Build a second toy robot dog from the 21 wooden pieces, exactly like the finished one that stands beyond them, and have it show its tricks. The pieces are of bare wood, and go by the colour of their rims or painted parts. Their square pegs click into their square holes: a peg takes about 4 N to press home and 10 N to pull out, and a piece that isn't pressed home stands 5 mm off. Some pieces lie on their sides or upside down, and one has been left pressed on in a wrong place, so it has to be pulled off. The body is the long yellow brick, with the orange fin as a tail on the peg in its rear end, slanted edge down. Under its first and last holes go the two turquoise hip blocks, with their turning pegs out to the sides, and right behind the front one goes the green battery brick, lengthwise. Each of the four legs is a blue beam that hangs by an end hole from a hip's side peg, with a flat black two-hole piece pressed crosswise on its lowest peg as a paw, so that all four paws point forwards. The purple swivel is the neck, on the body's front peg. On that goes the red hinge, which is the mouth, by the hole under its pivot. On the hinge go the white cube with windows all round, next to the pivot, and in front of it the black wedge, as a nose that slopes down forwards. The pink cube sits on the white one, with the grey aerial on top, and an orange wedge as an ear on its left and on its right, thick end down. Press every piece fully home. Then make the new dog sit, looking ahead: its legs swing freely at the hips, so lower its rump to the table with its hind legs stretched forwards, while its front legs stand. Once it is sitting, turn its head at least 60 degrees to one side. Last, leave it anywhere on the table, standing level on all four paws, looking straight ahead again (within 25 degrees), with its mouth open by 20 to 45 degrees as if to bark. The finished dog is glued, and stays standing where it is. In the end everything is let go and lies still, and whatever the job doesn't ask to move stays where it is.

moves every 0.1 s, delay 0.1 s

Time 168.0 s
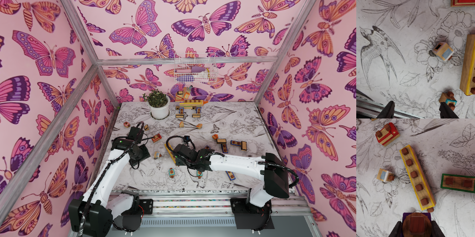C552 R497694338466580549594534510030 L446696335507597522589485542048

R527533472448504487490 L496499500503500502500
R527530472449504488490 L496500500
R525528475451504489490 L497500502
R524527477452504489490 L499500502
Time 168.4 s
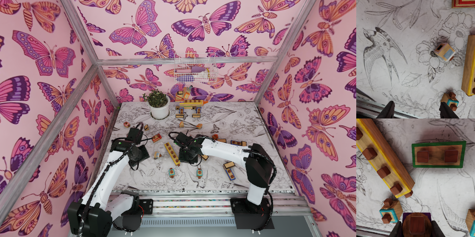C552 R505709337480598501597520487031 L445696334505597523590485542048

R519528484460503491490 L500500502
R515528488467503493490
R510524491479502495490
R505520494488501498490
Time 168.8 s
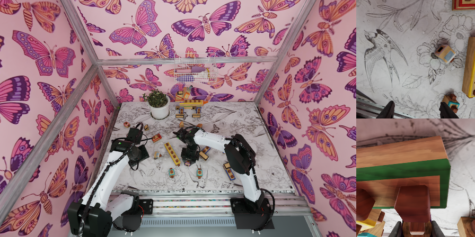C552 R510724338487594468597505476031 L444696335505597524590485542048

R504511493493500498490
R505514491495499497490
R505514491495499496490
R505514491495499496490
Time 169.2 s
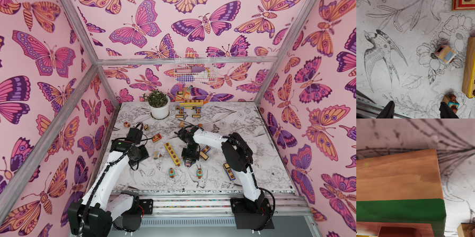C552 R510725338486592464597505475031 L444696335505597525590485542048

R505514491495499496490
R505514491495499496490
R505514491495499496490
R505514491495499496490
R505514491495499496490
R505514491496499496490
R505514491496499496490
R505514491495499496490
R505514491495499496490
R505514491495499496490
R505514491496499496490
R505514491496499496520
R505514491496499496520
R506514491495499495517
R506506491496499496500
R506506491496499496500
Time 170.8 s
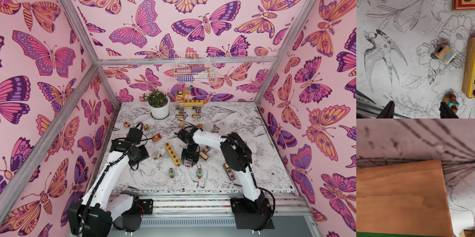C552 R510727338486592463597505475049 L444696335505597525590485542048

R506506491496499496500
R510499490495499494500
R513491488494499493500
R515478490493499493500
R515465494494499493500
R509458504497499496505
R505456512499499499505
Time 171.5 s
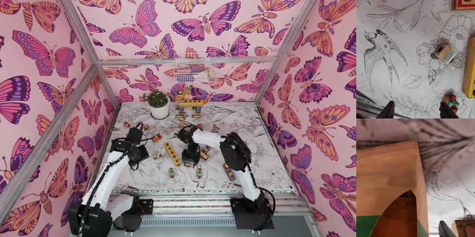C552 R512725336490591459597500477049 L444696335505597525590485542048

R505472511500500499500
R506487510
R508496503498501497500
R508498501498500497500
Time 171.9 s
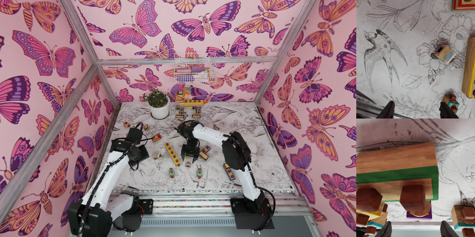C552 R511720340489591459597502477053 L444696335505597525590485542048

R507492500
R506490500
R506490500
R506490500
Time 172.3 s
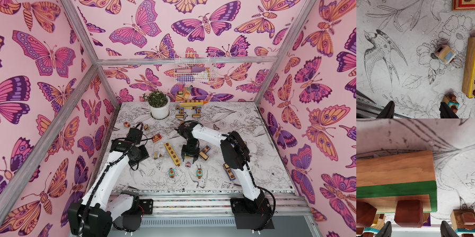C552 R511721340490590459597501477053 L444696335505597525590485542048

R506490500
R506490500
R505490500
R504490500
R502491502
R500492502
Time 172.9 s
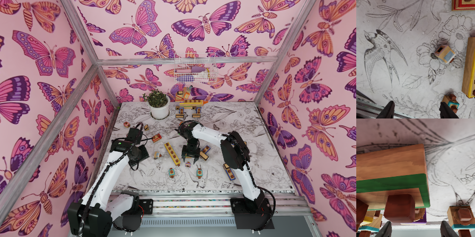C552 R512720339491590457597499477053 L444696335505597525590485542048

R499494502
R499495502
R499495502
R498495501
R498496501
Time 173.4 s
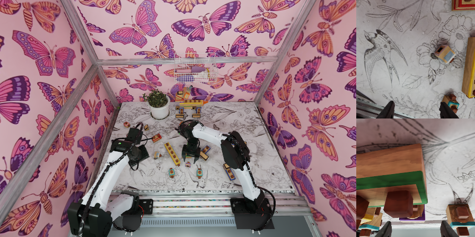C552 R512719340491590457597498477053 L444696335505597525590485542048

R499497501
hold
hold
hold
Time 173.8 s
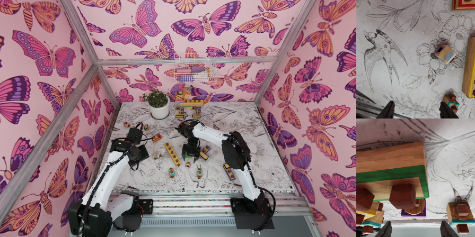C552 R512718340491590458597500477053 L444696335505597525590485542048

hold
R496504500504501499500
R492507500507502497500
R492514499506502498500
R492522494504501499500
R497525492
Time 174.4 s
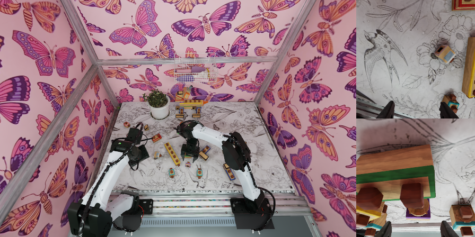C552 R511718341491592462597500477053 L444696335505597525590485542048

R499524493500501498500
R499518496
R499514496500501498500
R500513495
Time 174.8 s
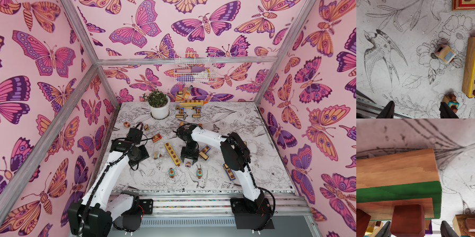C552 R510723339492593463597500477053 L444696335505597525590485542048

R501512494
R500512495
R501512495
R501511495
R501511495
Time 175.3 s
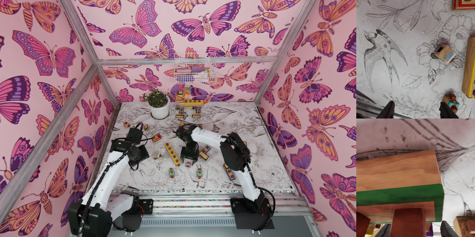C552 R510724339492593463597500477053 L444696335505597525590485542048

R501510495
R500508497
R500507498
R501505500
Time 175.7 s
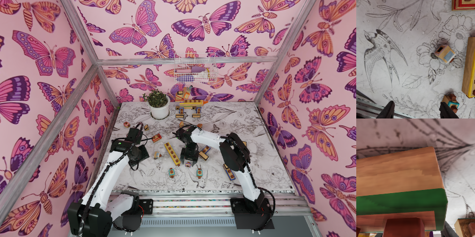C552 R510725338492593463597499476053 L444696335505597525590485542048

R501505499
R502505499
R501503499
hold
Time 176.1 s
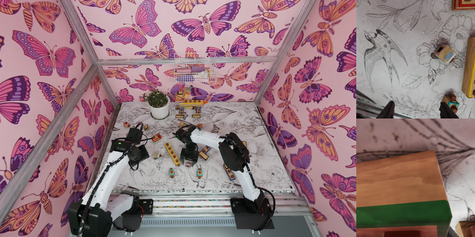C552 R510726338493593463597498476053 L444696335505597525590485542048

hold
hold
hold
R500500500499500500460
R500500500499500500460
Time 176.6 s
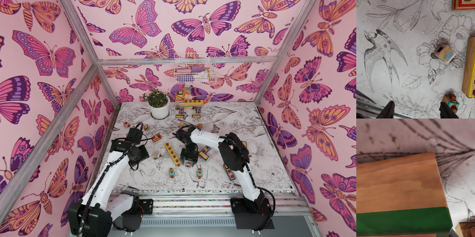C552 R510726338493593463597498476053 L444696335505597525590485542048

R500499500499500500465
R500499500500500500470
R500499500500500500470
R500499500500500500470
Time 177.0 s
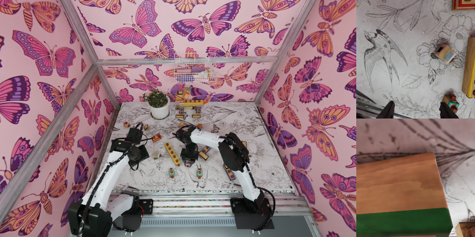C552 R510726338493593463597498476030 L444696335505597525590485542048

R502490499499499500490
R504481498499498500490
R499468506506491505490
R494457515514485511490
R487448525524476520490
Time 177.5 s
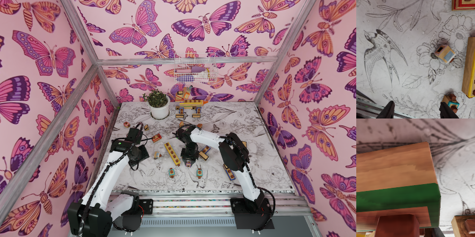C552 R511724337495592461597496478030 L444696335505597525590485542048

R481439533531470527490
R477439537536467531490
R475446538538466532490
R477457536538467530490
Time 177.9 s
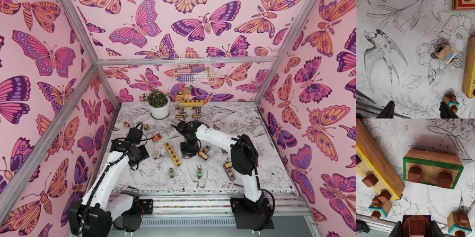C552 R506709345481596482598521507030 L444696335505597525590485542048

R477463537538467530490
R476466538539467531490
R474464540541467533490
R471466537542465535490
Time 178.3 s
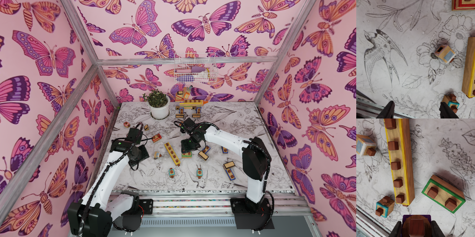C552 R503704351462593500584534543030 L444696335505597525590485542048

R469466536543464536490
R469470534544464537490
R470471533544464537490
R472477530545464537490
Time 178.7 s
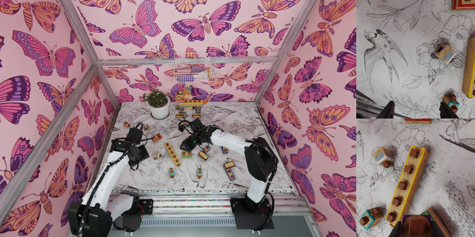C552 R499704358441581508560537571030 L444696335505597525590485542048

R473483529545464537490
R477502526541466533490
R481514522538467530490
R485516518532474525490
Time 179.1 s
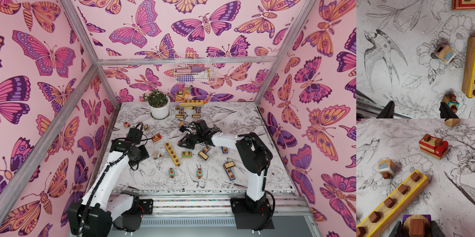C552 R495710366418556508524521595030 L444696335505597525590485542048

R488513515527479521490
R490506511520486516490
R491502509515492513490
R492498507511495509490
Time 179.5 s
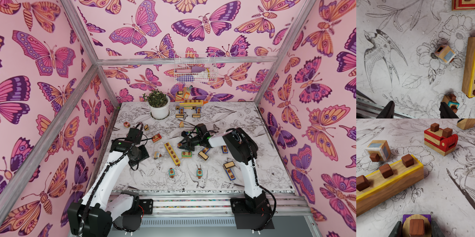C552 R495723369410544501506509599030 L444696335505597525590485542048

R495502504507497506490
R497501502504498503490
R498501502503499502490
hold
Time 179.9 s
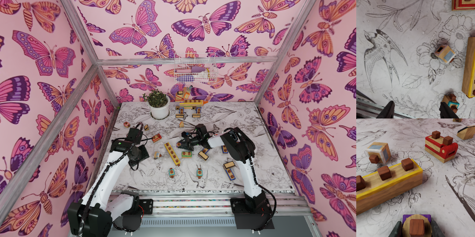C552 R494723370408539501503504600030 L444696335505597525590485542048

hold
hold
hold
hold
hold
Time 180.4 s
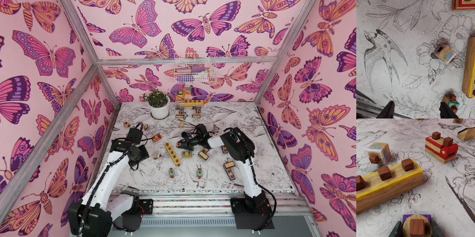C552 R493723370408538501502503600030 L444696335505597525590485542048

hold
hold
hold
R501500501500500500520
R501501501500500500520
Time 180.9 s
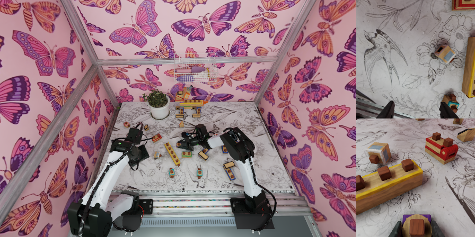C552 R493723370408538501502503600031 L444696335505597525590485542048

R501501500500500500518
hold
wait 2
R506494498498500499500 L502500510503508499500
R511489496497500498500 L503500520507517499500
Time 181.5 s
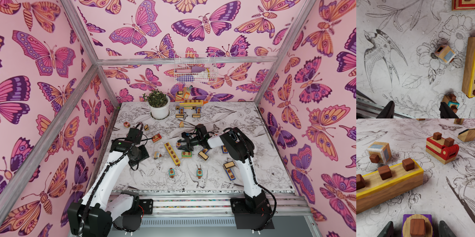C552 R493723370407538500501502600049 L444696335505597525590485541048

R521477495497501496500 L502501534512526499500
R530465496496503495500 L501502544515533500500
R539454500498509492500 L500505554519541500500
R542445503502514491500 L499506561522547500500
